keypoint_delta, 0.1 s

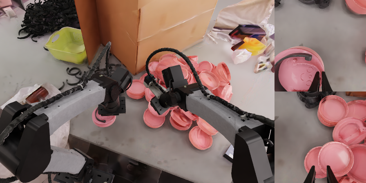R 75 591 430, -36 82 45, 75 -3 66, 21. L -95 615 402, -5 96 29, 100 2 8, 6. Camera 717, 0 77 64, 100 0 0

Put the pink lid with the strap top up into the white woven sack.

R492523501500500504508498508 L434492507492499501505500499
